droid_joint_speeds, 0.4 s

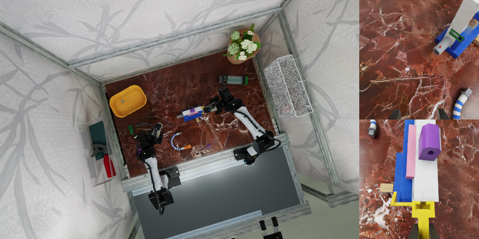R joints 17 105 84 -46 -36 -73, 374 -90 155, 12 65 -75, 98 4 20, 10. L joints 6 76 46 -27 38 36, 318 236 142, 49 -56 -67, -69 -72 10, 35. Camera 285 116 1378, 5 -1 -100, -27 -96 0

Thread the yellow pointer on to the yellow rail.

[-0.03, 0.05, 0.05, -0.07, -0.04, 0.02, 0.96, 0.00, 0.00, 0.00, 0.00, 0.00, 0.00, 0.61]
